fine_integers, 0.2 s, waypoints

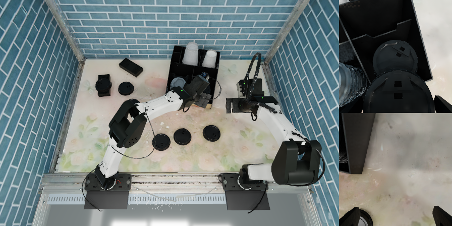R 334 -291 122, 48 2 -88, 4 -100 0, 94. L 396 -109 125, 58 -37 -72, -53 -85 0, 89. Camera -139 46 936, 47 -1 -88, 0 -100 1
33366,-29146,12210,-30361,-567,-7752,9383,39638,-10940,12502,26290,-7570,10551,8910

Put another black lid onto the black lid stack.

33395,-29155,12201,-30361,-567,-7752,9420,39838,-10855,13010,26419,-7531,10644,8636
